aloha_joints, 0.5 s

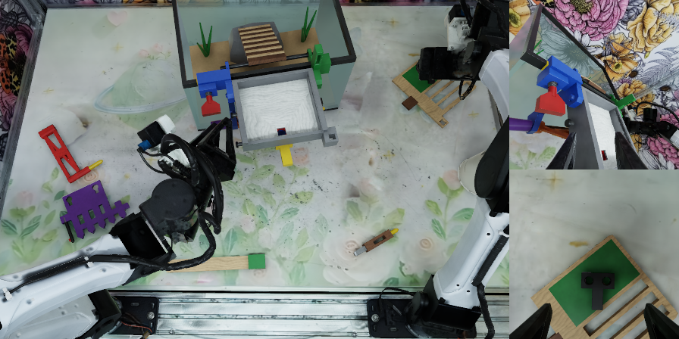R joints -12 126 99 -33 -6 -11, 535 -397 62, 51 1 -86, 1 -100 0, 87. L joints -52 70 28 38 -35 -53, 299 75 227, 95 -30 -7, -14 -62 77, 38. Camera -1 3 844, 34 2 -94, 1 -100 -2
[-0.915, 1.219, 0.488, 0.658, -0.608, -0.930, 0.40, -0.208, 2.204, 1.729, -0.584, -0.106, -0.186, 0.92]

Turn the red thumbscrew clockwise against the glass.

[-0.918, 1.402, 0.430, 0.986, -0.756, -1.334, 0.39, -0.208, 2.204, 1.729, -0.584, -0.106, -0.186, 0.92]
